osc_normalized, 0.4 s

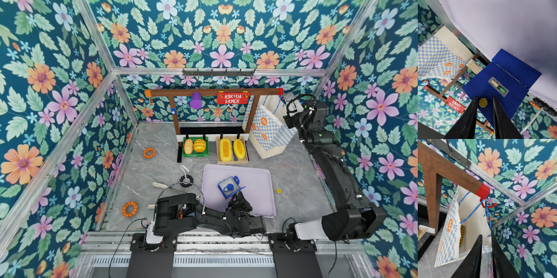R 451 -298 399, 95 -9 -29, 9 -83 55, 18. L 178 -74 104, 92 -13 -37, -16 73 -66, 25. Camera -127 72 901, 63 -1 -78, 0 -100 1

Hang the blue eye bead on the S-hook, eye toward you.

[-0.071, 0.099, -0.101, -0.109, 0.106, 0.095, 0.04, -0.141, 0.031, 0.065, 0.000, 0.000, 0.000, 0.43]
